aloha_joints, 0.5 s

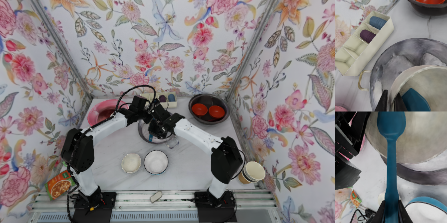R joints 43 98 83 -42 -9 61, 302 20 176, 28 49 -83, -17 -82 -54, 19. L joints -31 107 84 -21 2 24, 444 29 172, 61 -40 -68, -73 -62 -28, 10. Camera -125 -64 872, 64 0 -77, -1 -100 0
[-0.545, 1.862, 1.471, -0.367, 0.034, 0.412, 0.11, 0.753, 1.715, 1.455, -0.735, -0.166, 1.062, 0.21]

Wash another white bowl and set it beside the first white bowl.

[-0.547, 1.863, 1.468, -0.368, 0.036, 0.412, 0.00, 0.754, 1.690, 1.479, -0.957, -0.072, 1.111, 0.00]
